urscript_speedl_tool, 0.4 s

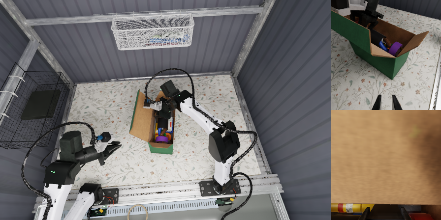R -61 802 452, -59 80 11, 5 -9 99, 34. L -210 706 245, 75 47 47, 52 1 -85, 12. Camera 962, -1 86 51, 100 1 0

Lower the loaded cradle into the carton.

speedl(in_tool([-0.014, -0.001, 0.026, 0.07, 0.00, -0.08]), a=5) # right
rq_move(255) # right
speedl(in_tool([0.000, 0.000, 0.000, 0.00, 0.00, 0.00]), a=5) # left
rq_move(223) # left
